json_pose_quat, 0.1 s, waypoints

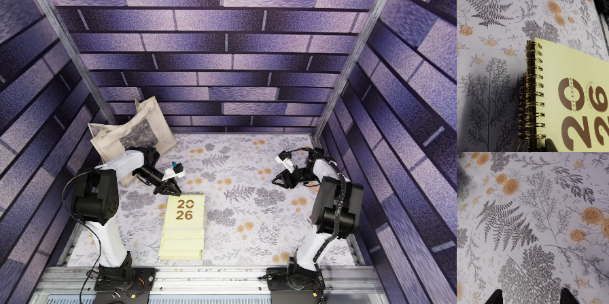R 357 -276 113, 26 69 -67, 71 -61 -35, 45. L 296 148 106, -25 -72 -65, -93 -2 37, 15. Camera -124 -55 882, 64 -1 -77, 0 -100 1
{"right": {"position": [0.357, -0.276, 0.113], "rotation": [0.305, -0.856, -0.322, -0.266], "gripper": 0.045}, "left": {"position": [0.296, 0.148, 0.106], "rotation": [0.389, 0.698, -0.583, 0.149], "gripper": 0.015}}

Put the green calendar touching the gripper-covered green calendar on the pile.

{"right": {"position": [0.358, -0.276, 0.114], "rotation": [0.306, -0.856, -0.323, -0.264], "gripper": 0.044}, "left": {"position": [0.282, 0.150, 0.098], "rotation": [0.412, 0.697, -0.574, 0.118], "gripper": 0.000}}
